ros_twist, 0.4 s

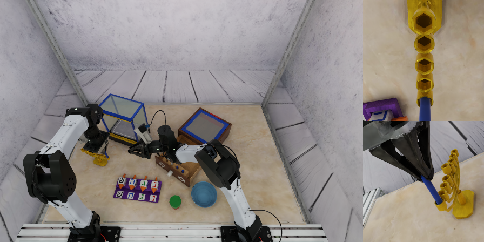R 318 183 144, -7 99 -12, 89 1 -46, 24. L 314 312 137, 0 0 -100, 95 -31 0, 8. Camera -141 -46 879, 65 0 -76, 0 -100 0

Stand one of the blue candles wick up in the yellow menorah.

right_twist: {linear: {x: -0.016, y: -0.231, z: 0.007}, angular: {x: -0.63, y: -0.58, z: 0.55}}
right_gripper: {position: 0.024}
left_twist: {linear: {x: 0.000, y: 0.000, z: -0.013}, angular: {x: 0.00, y: -0.01, z: 0.00}}
left_gripper: {position: 0.003}
